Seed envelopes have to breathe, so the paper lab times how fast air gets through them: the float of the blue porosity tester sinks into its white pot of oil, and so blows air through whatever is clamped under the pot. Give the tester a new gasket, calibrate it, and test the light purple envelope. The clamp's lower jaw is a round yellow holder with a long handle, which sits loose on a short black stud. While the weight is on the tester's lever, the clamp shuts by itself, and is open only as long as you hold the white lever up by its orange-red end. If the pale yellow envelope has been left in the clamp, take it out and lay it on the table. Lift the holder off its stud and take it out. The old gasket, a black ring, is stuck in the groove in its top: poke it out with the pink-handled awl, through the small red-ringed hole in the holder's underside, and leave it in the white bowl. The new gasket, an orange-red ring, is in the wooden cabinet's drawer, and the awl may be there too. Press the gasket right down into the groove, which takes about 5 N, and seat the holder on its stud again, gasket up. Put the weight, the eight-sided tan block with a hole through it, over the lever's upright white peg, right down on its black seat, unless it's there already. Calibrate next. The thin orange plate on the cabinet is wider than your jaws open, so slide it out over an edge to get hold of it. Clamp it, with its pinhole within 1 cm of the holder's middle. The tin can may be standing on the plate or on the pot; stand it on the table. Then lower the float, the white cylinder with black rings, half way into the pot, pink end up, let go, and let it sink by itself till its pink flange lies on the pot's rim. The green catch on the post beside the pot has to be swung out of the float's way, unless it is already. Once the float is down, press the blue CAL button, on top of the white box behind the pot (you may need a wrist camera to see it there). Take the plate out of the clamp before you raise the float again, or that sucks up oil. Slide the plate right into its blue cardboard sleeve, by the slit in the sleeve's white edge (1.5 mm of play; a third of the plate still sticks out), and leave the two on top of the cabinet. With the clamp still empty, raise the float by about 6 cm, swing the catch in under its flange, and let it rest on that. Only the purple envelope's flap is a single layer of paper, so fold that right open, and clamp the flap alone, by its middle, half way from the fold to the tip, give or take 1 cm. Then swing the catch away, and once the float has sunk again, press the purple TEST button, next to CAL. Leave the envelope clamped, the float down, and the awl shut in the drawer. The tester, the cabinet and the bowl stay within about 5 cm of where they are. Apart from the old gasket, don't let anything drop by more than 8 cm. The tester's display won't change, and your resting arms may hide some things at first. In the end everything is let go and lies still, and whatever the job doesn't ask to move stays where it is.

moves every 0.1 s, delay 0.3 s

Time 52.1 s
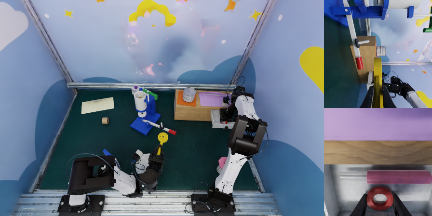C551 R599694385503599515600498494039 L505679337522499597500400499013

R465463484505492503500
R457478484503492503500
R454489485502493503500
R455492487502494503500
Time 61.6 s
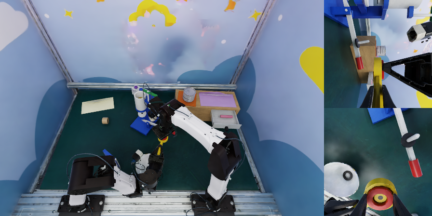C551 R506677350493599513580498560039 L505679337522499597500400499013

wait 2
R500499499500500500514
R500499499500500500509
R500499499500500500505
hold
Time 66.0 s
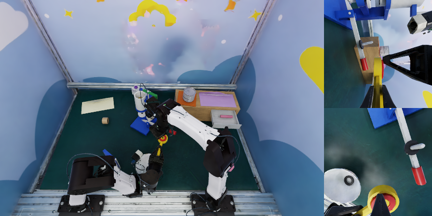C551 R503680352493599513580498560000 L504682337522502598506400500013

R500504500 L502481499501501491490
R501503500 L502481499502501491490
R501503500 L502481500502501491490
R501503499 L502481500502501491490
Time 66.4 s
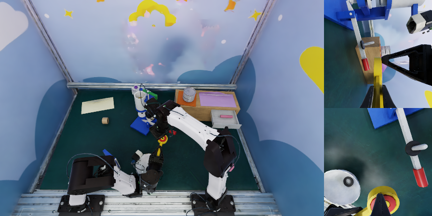C551 R502681352493599513580498560000 L504682337522502598508400501013

R501503499 L502482500502501491490
R502505499 L502483499501501492490
R502507498 L502486499501501493490
R502509498498500498500 L502488499501501494490
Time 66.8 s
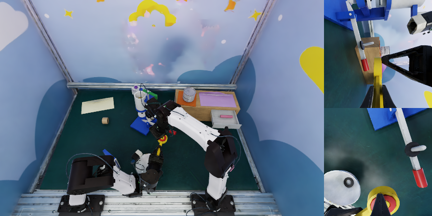C551 R502680352491598515580498560000 L504682337522502598507400501013

R502511498497500497500 L502490499501501495490
R502512498497500497500 L502491499501500495490
R502513498496500496500 L502493499501500496490
R502513498496500496500 L502493499501500497490
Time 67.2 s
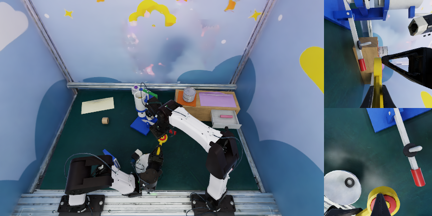C551 R502679352490598517580498560000 L504680337522501598504400500013

R502514498496500496500 L502494499
R502514498496500496500 L502494499
R502515498496500496500 L502494499
R502515498496500496500 L502495499
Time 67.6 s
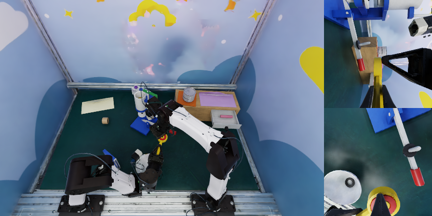C551 R502678352489598517580498560000 L504679337522501598503400500013

R502516498496500496500 L502496499
R502516498496500496500 L502496500
R502517498496500496500 L502496500
R502517498495500496500 L502497500
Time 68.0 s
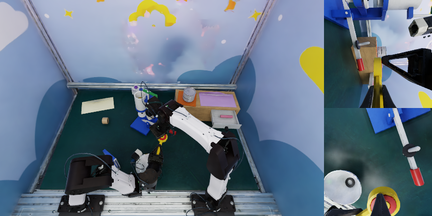C551 R502678352489598517580498560000 L504679337522500598502400500013

R502517498495500495500 L502497499
R503517498495500495500 L502497499
R503517498495500495500 L502497500
R503518498495500495500 L502498500
R503518498495500495500 L502498499
R503518498495500495500 L502498499
R503518498495500495500 L502498500
R503518498495500495500 L502498500
R503518498495500495500 L502499499
R503519498495500495500 L502499499
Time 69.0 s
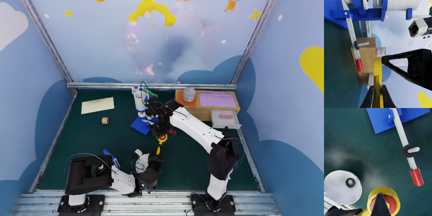C551 R502677352488598518580498560000 L504678338521500598501400499013

R503519498495500495500
R503519498495500495500
R507506494492500492500 L501503499500501499490
R512492490489500489500 L501507499
R513487488488500488500 L500510500500501499490
R512483496494501493514 L498515501499501505490
R511479503501502498506 L497520501498501511490
R510473511506502503500 L496526502497500515490
R509466517510503506500 L495532503497500517490
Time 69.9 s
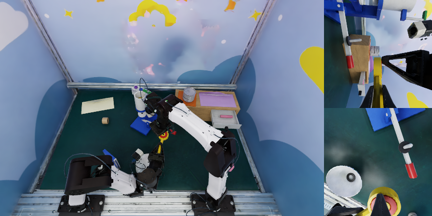C551 R503671352493599515580496560001 L505672337521495598489401497013

R523476517513504505513 L495538503497499519490
R537488516515505504514 L494547504496499522490
R544497512515504503508 L492554506496497526490
R548497508514504502513 L488560509495495528490
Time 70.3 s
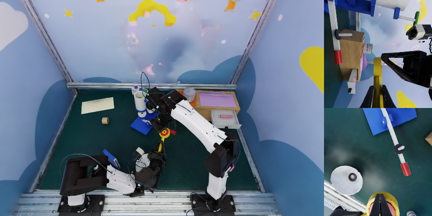C551 R504664354489597520581497558005 L506666336523491597479402496013

R549497507513505501513 L483559511495493527490
R552498503511505500507 L484556511495492526490
R536494503510503500500 L490547507496495523490
R531487508514502505513 L501536499496500519490
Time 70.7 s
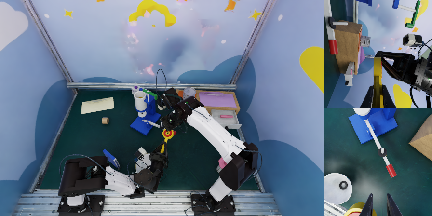C551 R513664357484593534585496553021 L509664334529489595477403496013

R532486509516502508513 L504525496497502515490
R534488508516503509507 L504517496498502511490
R535486510517503509511 L496510509498497509490
R532486512518502508511 L487505523498492507490
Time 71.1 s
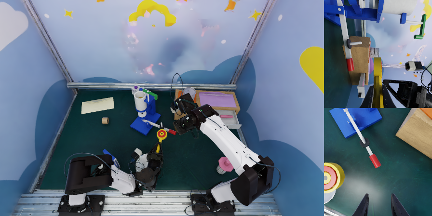C551 R530667356488591540589492545037 L503674338520496598491400497013

R535489513518503507506 L480499534498487506490
R523487512515501505500 L483496530499488503490
R523487513516500504506 L485496530499488502490
R526488514516501504506 L485498532500487502490
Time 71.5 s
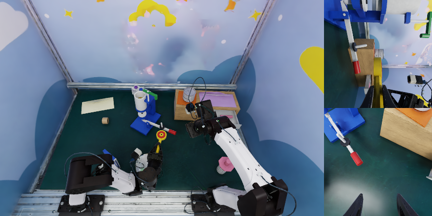C551 R545669356487585551593493535050 L502677341518499598499400499013

R535493512517503504500 L483502538499484504490
R537493513518504503500 L487507542499486505490
R535493515519503503500 L494510540499490505490
R530491515518502502500 L501509533499495504490
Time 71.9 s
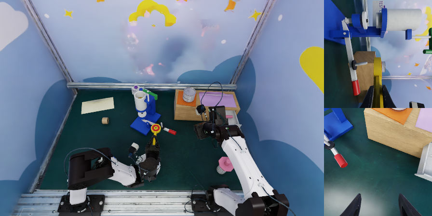C551 R554671358488580559595493529056 L497677349507500600501400500013

R529494517516501502500 L502506529499497503490
R528497517515501501500 L502502527500497502490
R527500517513501501500 L502500525
R530502516514501501500 L500500522501498501490
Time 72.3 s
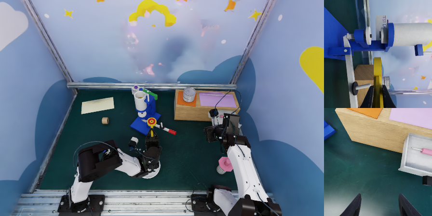C551 R569676359493573568598494517056 L493681363492501600503400501013

R533500516515502501500 L497498519501498500490
R526494514515500500500 L499496514
R526493515515500499500 L502494510
R529494516516501499500 L505493505501501498490
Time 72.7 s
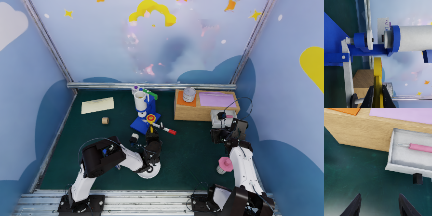C551 R579682361496569572600497509056 L492683370488501599503400501013

R524493513513501498500 L505494504
R527496512512503499500 L504494504
R530496513512504499500 L504494504
R525495512510503499500 L504494504
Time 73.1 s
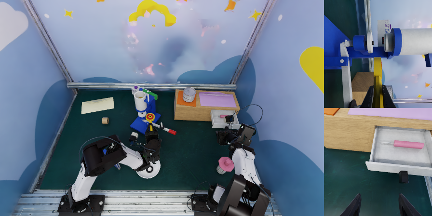C551 R589687362499563577600499502056 L491683372487500599502400501013

R525490520510505499500 L504494504
R526481530511506498500 L504494504
R521486541509505498500 L503495503
R515488549507503497500 L501497502
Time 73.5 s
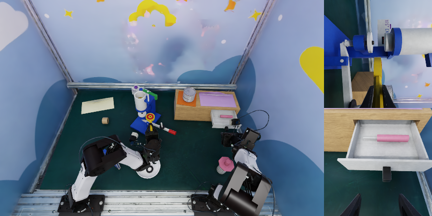C551 R597692363504561579600501495056 L491683372487500599502400501013

R510483541507502496500
R509482542507502496500
R510481544506502497500
R510482554506501497500
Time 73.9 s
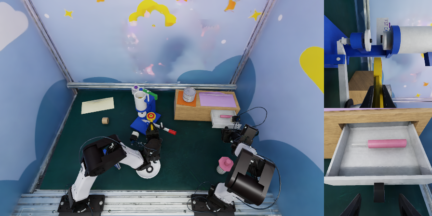C551 R600696371504560580600503492056 L492682372488500599501400500013

R509481554506501497500 L500498500
R508480541506502497500 L500498500
R507482535505501497500 L500498500
R506484532505501498500
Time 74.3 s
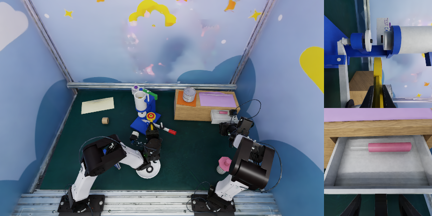C551 R600697381504561579600503493056 L492682373488500599502400501013

R505485533504500498500
R504486528504500499500
R504488524503500499500
R503488521
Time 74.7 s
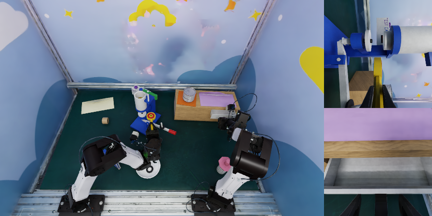C551 R600697391505561579600502493056 L492682373488500599502400501013

R502489520502500499500
R502489517
R503486513504500498500
R504482509506500498500
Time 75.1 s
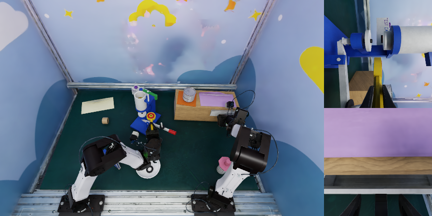C551 R601697396504561579600502493056 L492682373488500599502400501013

R505480508507501497500
R505480508507501497500
R505480508507500497500
R505480508507500498500
R505480508507500498500
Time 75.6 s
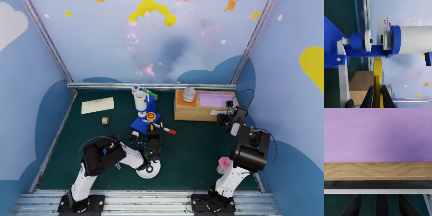C551 R600698397504562578600502493056 L492682373488500599502400501013

R505480508507500498500
R504480508507500498500
R504481508507500498500
R503482507506500498500
R502484506505500498500
R501488504503500499500
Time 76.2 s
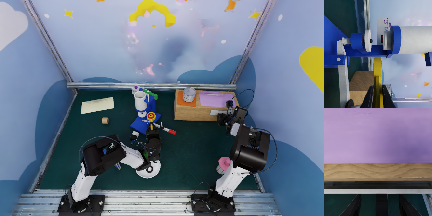C551 R601697397505561579600502493056 L492682373488500599502400501013

R501493503
R501497502
R500498502
hold
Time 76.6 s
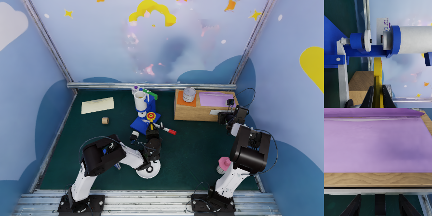C551 R601694398506557582600500493056 L492682373488500599502400500013

hold
hold
R497497486496499501500 L500500501
R494493472493499502500 L499501501
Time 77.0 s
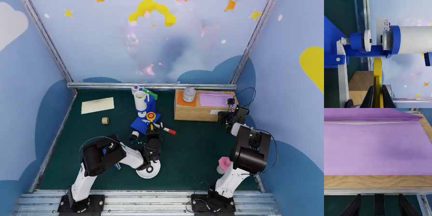C551 R601693399506557582600500493056 L492682373488500599502400500013

R489491459489498503500 L499501502
R490500460488498504500 L499502502
R483506470486499504510 L499502502501500500490
R476508481486500503510 L499503502
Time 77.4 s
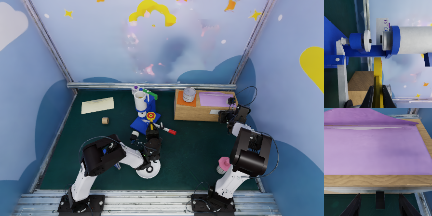C551 R601687397506556583600500493056 L492682373487500599501400500013

R473499488487502502506 L499504502
R479495492490502501500 L500506501
R478494495491502500510 L500508501
R473501495488501500510 L500510501499501503490
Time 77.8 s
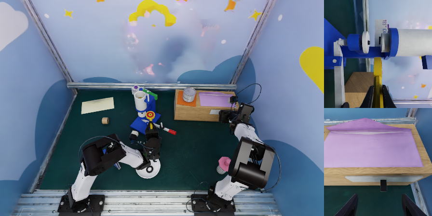C551 R597680391505560580600501493065 L491680373487499599498400499013

R464504496486499500505 L500510502499501503490
R459506498485498500510 L500511502499500503490
R462510499484499500510 L501512501498501504490
R465516499483499500505 L502512500498501504490
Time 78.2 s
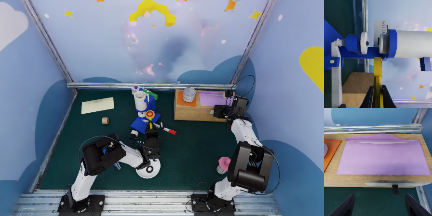C551 R588672394504561579600500495075 L491680374486498599497400498013

R467518501483499499508 L502513500498501504490
R468519502483499499508 L502513500498501504490
R468514503485499498500 L502512500498501504490
R480516499487500498500 L501511500498501504490
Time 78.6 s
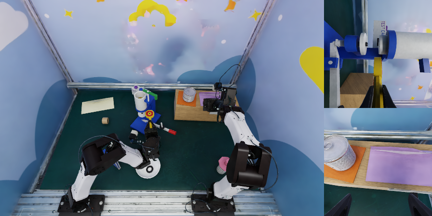C551 R575666397499563577600501501085 L491679374486498599496400497013

R481518502488501498500 L501508500499500503490
R480521506487501497500 L500505500
R479520510488500497500 L500503500
R480520510489499497500
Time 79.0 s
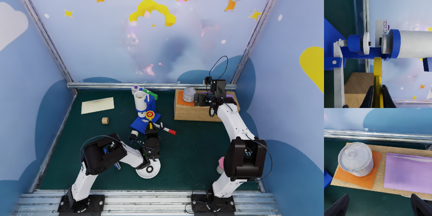C551 R562662402495567574600501506092 L491681374487498599498400498013

R487521506491500497500
R491520506492501497500
R492521505492501497500
R494521504492500497500
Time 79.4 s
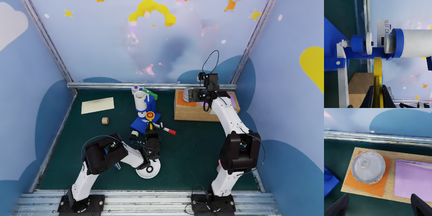C551 R555660407494569572600501508092 L491683374487499599500400499013

R496522503492500497500
R496523501492500497500
R495523502492500497500
R495523502493500497500
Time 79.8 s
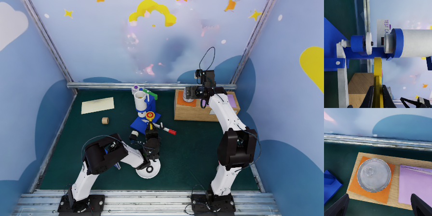C551 R552658410493569572600501509092 L491683374487499599500400499013

R497524500492501497500
R500524498493501497500
R502523498493501497500
R502524497493501497500
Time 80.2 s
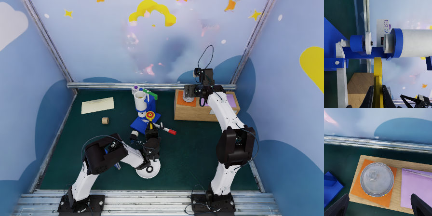C551 R550657412492568573600501510092 L491683374487499599500400499013

R502524497493501497500
R502524497493501497500
R502524497493501497500
R502523497493501497500
R501519497494501498500
R500513496496500498500
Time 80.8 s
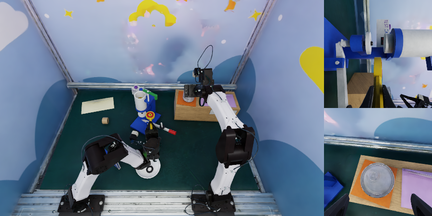C551 R550658413493569572600501509092 L491682374487499599500400499013

R500507497
R500504498
hold
hold
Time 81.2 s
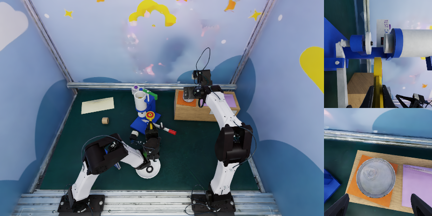C551 R550662412495572569600499508092 L491682374487499599500400499013

hold
R500498500
R500498500
R500498500
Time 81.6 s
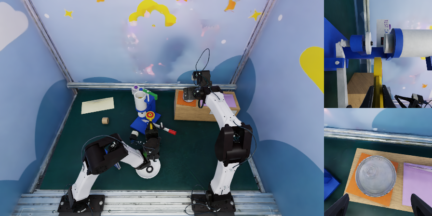C551 R550663412495573568600499508092 L491682374487499599500400499013

R500497500
R500497500
R500497500
R500497500
R495498513505499501500 L493500504500499500490
R490499526509499502500 L487500509500497500490
R489507532508499502500 L482500513500495500490
R489518533505499501500 L478500514500494500490
R491524529 L479500513500494500490
R492520527502499501500 L480500513500495500490
R496511517500500500500 L483500511500495500490
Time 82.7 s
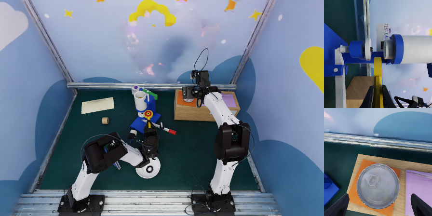C551 R549663416494569572600499509092 L489682376484499599500400498013

R501507508498500500500 L485500509500496500490
R502501503498500500467 L491500505
R501500502499500500467 L495500502
R501499503499501500483 L497500501
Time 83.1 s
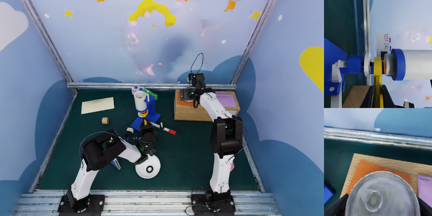C551 R547674421494572569600499510092 L482682381477499597500400498013

R501499503500501501488 L498500500
R501499503500500501488 L498500500
R501499503500500501488 L498500500
R507487497501502501490 L498500501
